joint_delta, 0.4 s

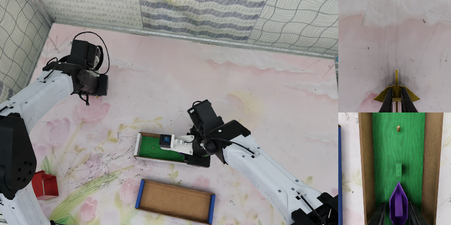R joints 35 114 78 -44 -16 -55, 302 -29 42, -3 33 -94, 100 2 -2, 32. L joints -1 121 88 -37 -4 -6, 480 300 32, 32 4 -94, 8 -100 -1, 13. Camera 150 12 767, 35 4 -94, 15 -99 1

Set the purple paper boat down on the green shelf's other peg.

R492466542424499493501 L427332409458592719499
